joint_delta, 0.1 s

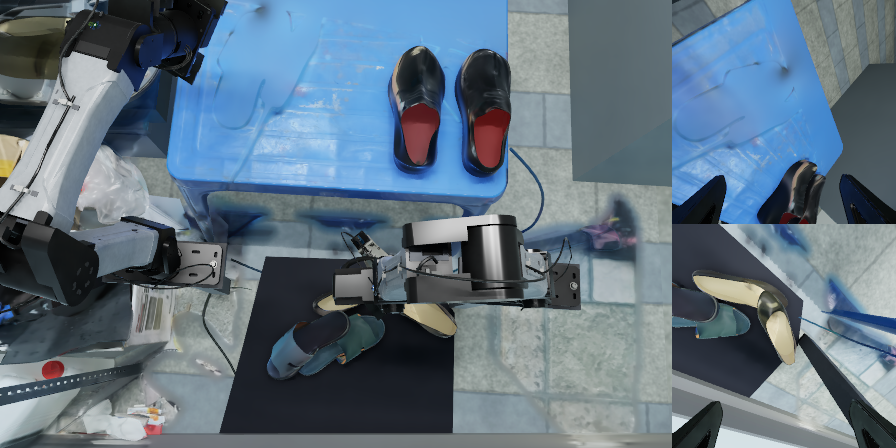R joints 95 119 35 -15 7 54, 2 -109 375, 14 -13 -98, 66 -73 19, 92. L joints -13 74 68 -48 5 -73, 328 221 714, 56 -21 -80, 67 -45 59, 83. Camera -104 4 1455, 20 1 -98, 6 -100 0

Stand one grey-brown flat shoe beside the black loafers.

R528571481562486511501 L499502498502500495501
